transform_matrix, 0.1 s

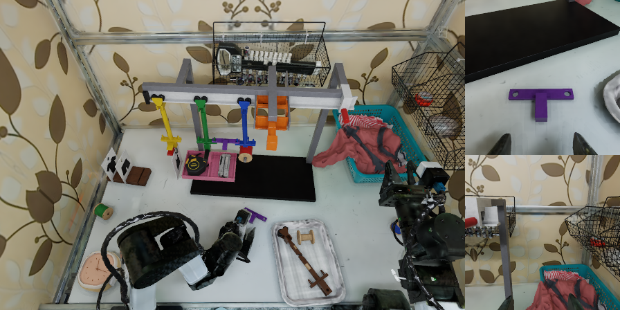R 259 -326 364, 98 -7 17, -7 -100 0, 42. L 259 23 39, 78 -45 -43, -50 -86 0, 50. Camera -115 49 881, 62 2 -78, 0 -100 -2
right matrix: -0.172 -0.068 0.983 0.259 0.007 -0.998 -0.068 -0.326 0.985 -0.005 0.172 0.364; gripper: 0.042
left matrix: 0.374 -0.504 0.779 0.259 -0.218 -0.864 -0.454 0.023 0.901 0.000 -0.433 0.039; gripper: 0.050

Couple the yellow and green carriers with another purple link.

left matrix: 0.371 -0.504 0.780 0.269 -0.213 -0.864 -0.457 0.017 0.904 0.003 -0.428 0.034
